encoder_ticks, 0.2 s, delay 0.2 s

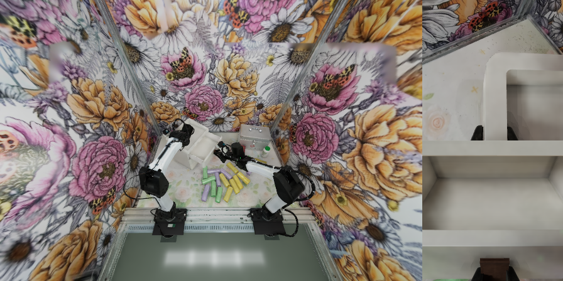R joints 33 94 55 16 -24 -9, 360 13 194, 48 80 -36, 86 -52 0, 20. L joints -17 98 96 -69 -44 -71, 386 307 260, 43 59 -68, 85 -51 10, 17. Camera -128 55 901, 65 -1 -76, -1 -100 1
2426,3117,2672,2230,1774,1942,20,1853,3160,3145,1259,1549,1244,17

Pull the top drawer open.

2398,3056,2618,2216,1741,1929,5,1853,3160,3145,1259,1549,1242,3
